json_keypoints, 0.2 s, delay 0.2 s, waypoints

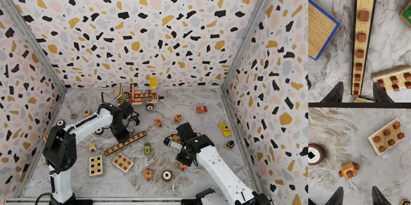R 203 -223 112, 24 9 -97, 86 -48 17, 45. L 316 90 79, 0 0 -100, -82 -58 0, 45. Camera -118 -107 907, 63 2 -77, 0 -100 -3
{"right": {"points": [174.0, -234.2, 228.0, 174.3, -207.4, 106.6, 230.7, -238.6, 117.4]}, "left": {"points": [316.0, 89.7, 198.7, 289.3, 70.8, 78.7, 342.2, 108.3, 78.6]}}

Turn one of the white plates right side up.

{"right": {"points": [173.7, -234.4, 228.2, 173.6, -207.9, 106.7, 230.1, -239.0, 117.4]}, "left": {"points": [248.8, 174.9, 242.0, 233.8, 123.6, 122.1, 262.3, 225.7, 121.8]}}
